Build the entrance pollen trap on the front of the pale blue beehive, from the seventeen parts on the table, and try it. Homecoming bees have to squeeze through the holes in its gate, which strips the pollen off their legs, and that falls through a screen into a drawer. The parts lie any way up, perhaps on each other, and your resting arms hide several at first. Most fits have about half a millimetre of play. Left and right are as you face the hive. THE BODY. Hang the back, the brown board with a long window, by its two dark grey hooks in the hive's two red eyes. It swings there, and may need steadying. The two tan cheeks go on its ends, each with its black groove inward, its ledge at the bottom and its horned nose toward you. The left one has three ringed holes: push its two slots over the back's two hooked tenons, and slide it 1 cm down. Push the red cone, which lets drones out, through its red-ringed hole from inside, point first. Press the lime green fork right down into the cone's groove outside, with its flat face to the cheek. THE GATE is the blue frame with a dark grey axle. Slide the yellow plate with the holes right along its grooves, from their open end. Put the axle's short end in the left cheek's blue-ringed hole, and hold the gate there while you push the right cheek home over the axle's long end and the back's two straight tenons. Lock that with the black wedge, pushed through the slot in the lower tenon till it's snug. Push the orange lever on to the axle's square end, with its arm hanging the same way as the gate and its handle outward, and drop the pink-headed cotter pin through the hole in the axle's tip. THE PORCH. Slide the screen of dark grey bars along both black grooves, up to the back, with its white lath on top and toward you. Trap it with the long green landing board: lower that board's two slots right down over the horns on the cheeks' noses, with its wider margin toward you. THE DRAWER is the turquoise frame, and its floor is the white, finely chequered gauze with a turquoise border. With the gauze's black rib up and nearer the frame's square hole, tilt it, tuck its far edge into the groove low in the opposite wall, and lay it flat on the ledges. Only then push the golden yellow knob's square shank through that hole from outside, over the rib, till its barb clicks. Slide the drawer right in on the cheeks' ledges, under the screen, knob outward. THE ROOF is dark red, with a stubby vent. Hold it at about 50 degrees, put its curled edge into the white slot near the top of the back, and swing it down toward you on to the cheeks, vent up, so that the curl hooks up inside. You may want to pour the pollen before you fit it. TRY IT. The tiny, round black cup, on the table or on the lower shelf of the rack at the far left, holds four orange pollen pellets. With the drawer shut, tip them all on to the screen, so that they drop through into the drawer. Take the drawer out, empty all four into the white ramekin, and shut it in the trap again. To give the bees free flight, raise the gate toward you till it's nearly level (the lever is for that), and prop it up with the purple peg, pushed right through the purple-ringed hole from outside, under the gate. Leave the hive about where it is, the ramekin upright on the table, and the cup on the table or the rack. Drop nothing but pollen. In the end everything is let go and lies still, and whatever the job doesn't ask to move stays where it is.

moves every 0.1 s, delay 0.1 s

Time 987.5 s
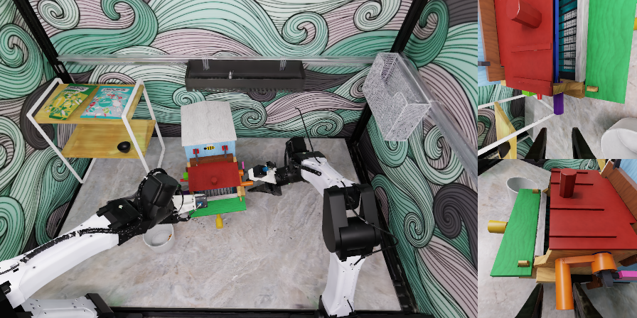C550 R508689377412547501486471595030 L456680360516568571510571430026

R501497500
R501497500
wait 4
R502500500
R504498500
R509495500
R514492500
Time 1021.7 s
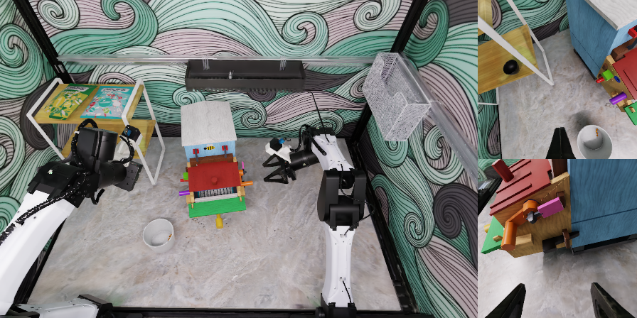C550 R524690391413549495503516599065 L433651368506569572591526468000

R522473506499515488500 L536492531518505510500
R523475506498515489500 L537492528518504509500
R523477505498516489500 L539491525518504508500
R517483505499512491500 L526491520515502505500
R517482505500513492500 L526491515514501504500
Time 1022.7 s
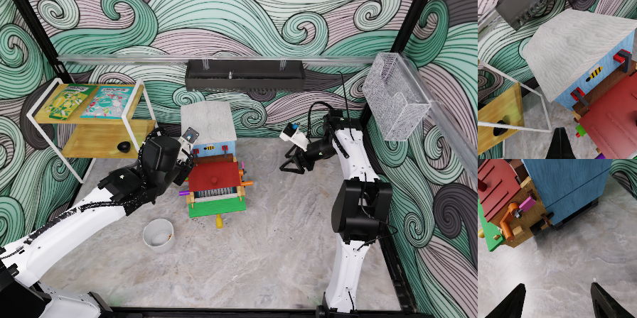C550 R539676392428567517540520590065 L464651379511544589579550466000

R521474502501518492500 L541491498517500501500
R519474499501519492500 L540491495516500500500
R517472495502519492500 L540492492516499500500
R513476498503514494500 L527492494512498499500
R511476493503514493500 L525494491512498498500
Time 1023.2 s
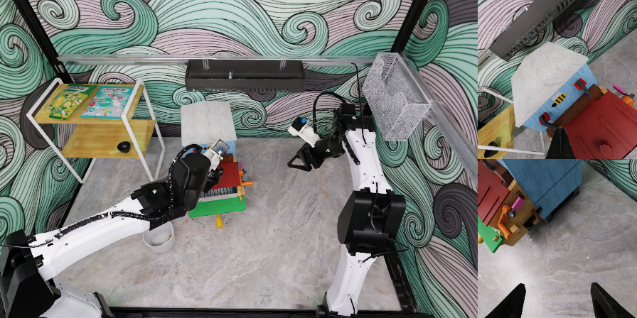C550 R545668388438574528558519579065 L483650375515530594576557469000

R509477487502515493500 L526496487512498498500
R508475480501517492500 L531499482512498498500
R508469474502520491500 L530512481511497497500
R508468471503521490500 L520521484510495496500
R506475474502519492500 L509521490509493495500
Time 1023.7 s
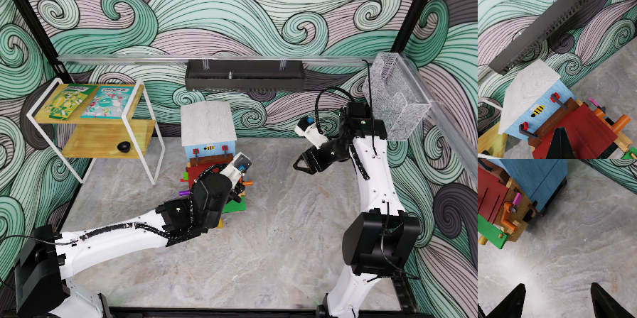C550 R548661378451580535573516566065 L495654368517519597576559475000

R509478474502520492500 L499525495508491494500
R511482474502521493500 L492526497508490492500
R511485476502520494500 L489526498507491492500
R512483473504521494500 L489526496506492493500
R514482472505523494500 L488522495506493492500
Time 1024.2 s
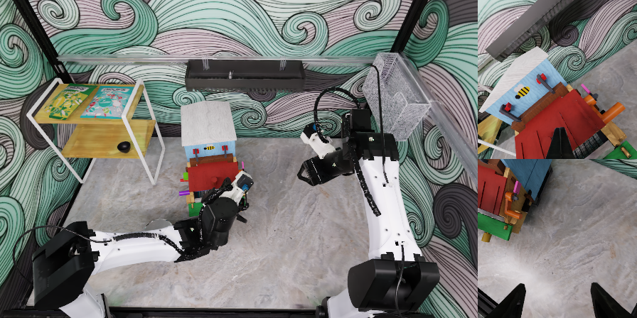C550 R550655362468584543588510547065 L492668367508512599580558487000

R513485477505520495500 L490515494505494493500
R514485478507520495500 L489515494504495494500
R515487481507520496500 L490513494504495494500
R514490482507519496500 L489515493503496494500
R512488491507515497500 L492512494502496496500
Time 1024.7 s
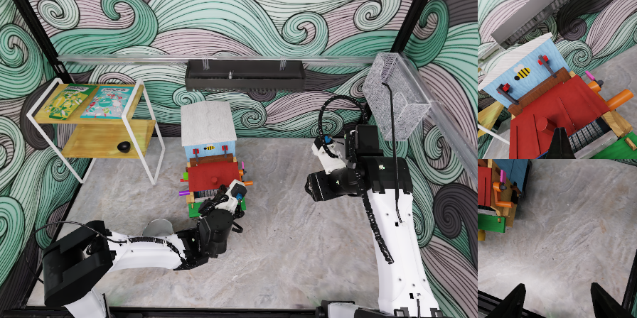C550 R554653350481585550596505529065 L488674366503508600583555493000

R511489495507513498500 L492511495502497496500
R510491498507512498500 L492511495502497496500
R509492497507511498500 L491514495502497496500
R507490499508509498500 L492513496501497497500
R506488504508507498500 L494508499501498497500
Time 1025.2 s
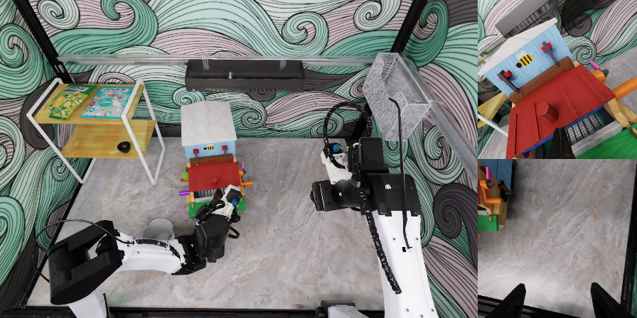C550 R556652344488584552598504518065 L486678365500506600584553496000

R504490508507505498500 L495504502501498497500
R503491510506503499500 L495503504
R502491511506502499500 L495504505
R502491511507502499500 L495504507
R502491511507502499500 L497504505
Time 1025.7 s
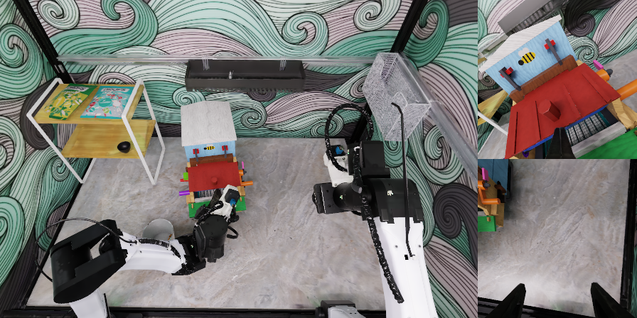C550 R557652344489584553599503515065 L485678366499505600586551498000

R502491511507502499500 L499504503
R501492509506501499500 L501504501
R501494507504501499500 L501503501
R500495504 L501503501
R500497502 L501503501
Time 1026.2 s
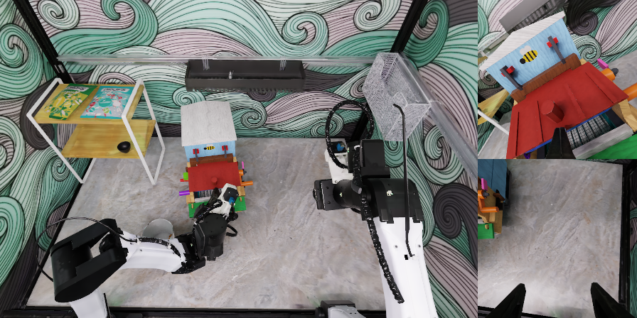C550 R557650346491582557599501513065 L484678367498505600586552499000

R500498500 L500503501
hold
hold
hold
hold
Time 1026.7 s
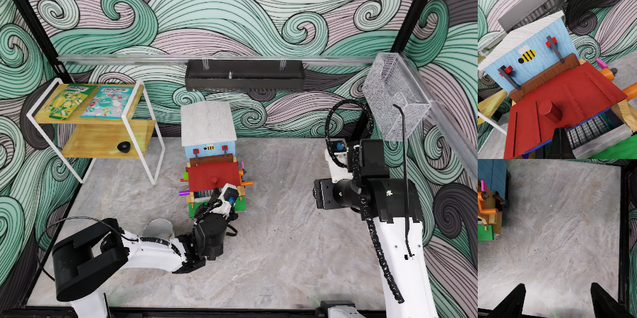C550 R557650346492581558599501513065 L484678367499505600586551498000

hold
L499501501
L498501502
L497500504
L497500505
L497499506
L499499506
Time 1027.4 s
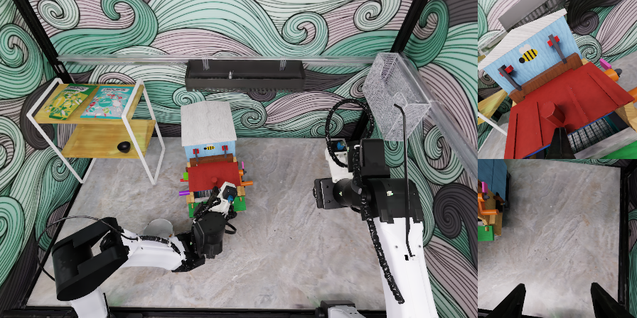C550 R557650347492581558599501513065 L483678369498505600586551499000

L500498506
L501498506
L501497505
L501497505
L501497504
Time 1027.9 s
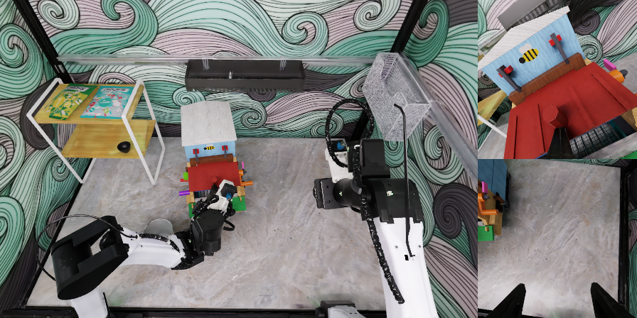C550 R557650347492581558599501513065 L483678370499505600587550498000

L501497504
L501498503
L501497503
L501497503
L501498503
L502498501
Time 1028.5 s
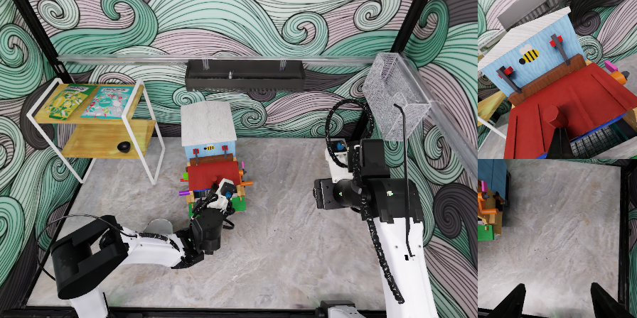C550 R557650346492581558599501513065 L482678371499506600587550498000

L502499501
L501498500
L501498500
hold
hold
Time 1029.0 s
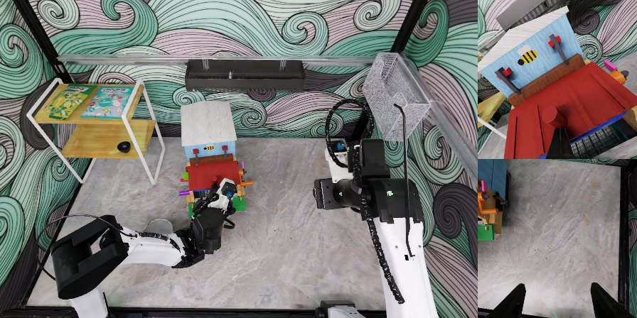C550 R557650346492581558599501513065 L483678371499506600586551498000

hold
L501500497
L501500494
L502501490
L503502487
L502503486
L501504485
L498504487
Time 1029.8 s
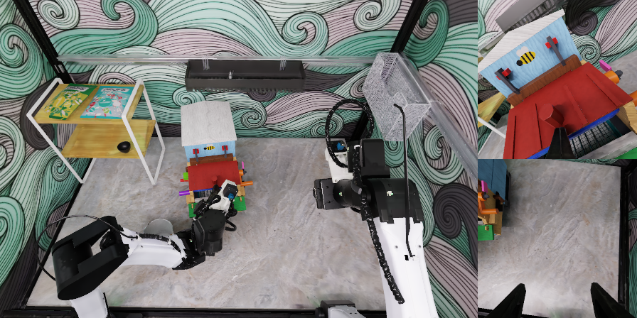C550 R557650346492581558599501513065 L484678369500506600586552497000

L497505487
L496506486
L496506487
L496505489
L495504491
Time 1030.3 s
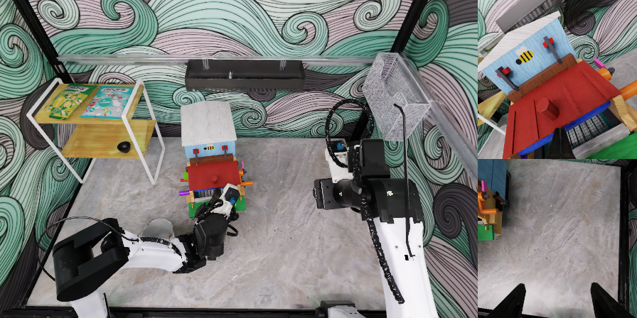C550 R557650346492581558599501513065 L485679367499506600585552497000

L495504492
L495504492
L496504492
L496502494
L498498497
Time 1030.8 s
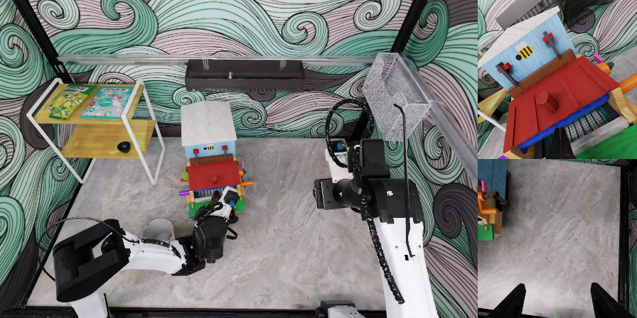C550 R557650346492581558599501513065 L484680366499506600585553497000

L498497499
L499496499
L499497499
L500497500
hold
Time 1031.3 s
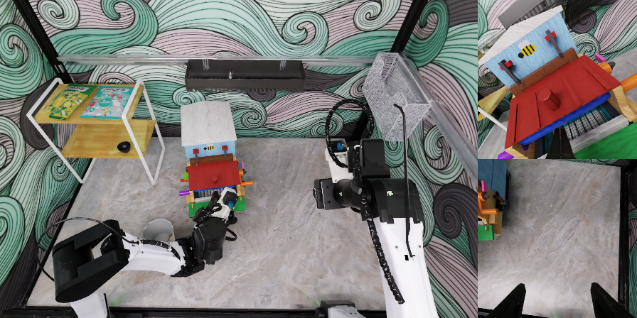C550 R557650346492581558599501513065 L484680365499506600586551498000

hold
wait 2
L497497500500499500540
L493494500499498499540
L486489500498495499540
L480487501497493499521
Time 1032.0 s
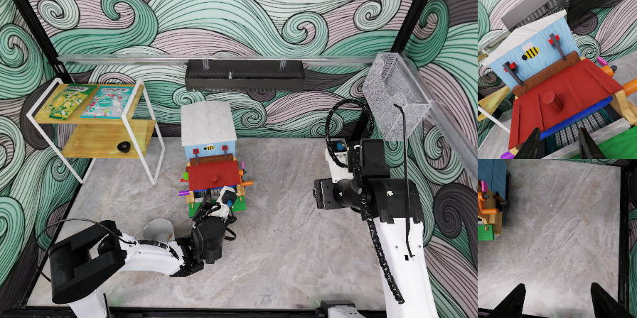C550 R557650346492581558599501513065 L483677365498505600587549499045

L477488500497492500515
L474489501496492500505
L471489502496491501500
L469488501496490501500
L467488506494491502500
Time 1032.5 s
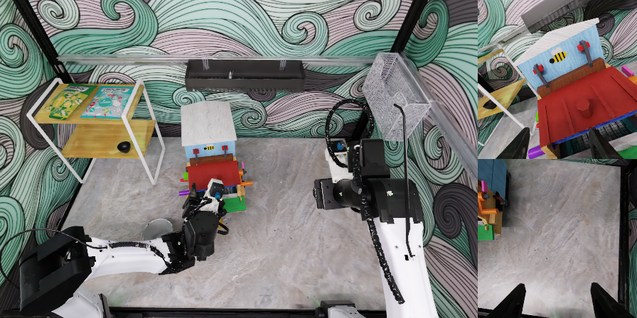C550 R557650346492581558599501513065 L474669364490507599590544506060

L465488512492492503500
L465488522488495505500
L468491528485500506500
L479498524485503506500
L478504521483505506500
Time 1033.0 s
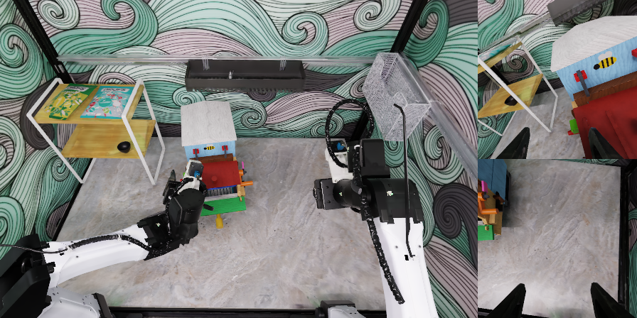C550 R557650346492581558599501513065 L459660372481515597589544511060

L476505519480507505500
L476503516482506504500
L472499510481506501500
L471500504480506499500
L470502502480505499500
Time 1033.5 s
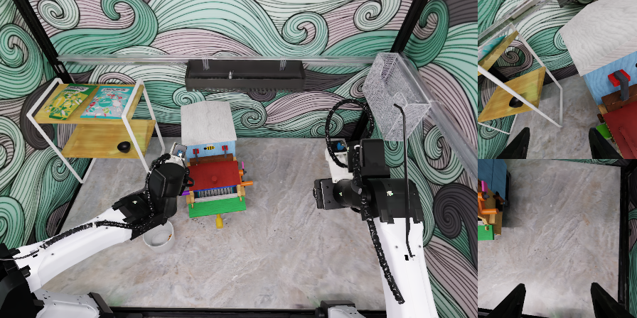C550 R557650346492581558599501513065 L447659378484533593588547499060

L467501496480504496500
L468502489478505495500
L470503486479505494500
L471501479480504492500
L473502473479504491500
